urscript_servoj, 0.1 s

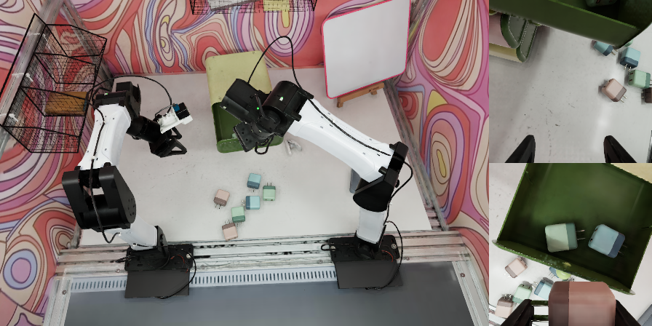R joints 58 107 121 -85 18 26, 254 9 274, 43 12 -90, 46 -88 11, 61. L joints 5 90 78 -76 37 72, 287 225 188, 8 -60 -80, -94 -32 14, 58. Camera -188 39 933, 47 0 -88, -4 -100 -2
servoj([1.0082, 1.8680, 2.1067, -1.4772, 0.3228, 0.4563]) # right
rq_move(92) # right
servoj([0.0852, 1.5646, 1.3591, -1.3210, 0.6474, 1.2620]) # left
rq_move(99) # left

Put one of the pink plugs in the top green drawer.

servoj([0.9585, 1.9910, 2.2878, -1.5679, 0.3784, 0.4863]) # right
rq_move(133) # right
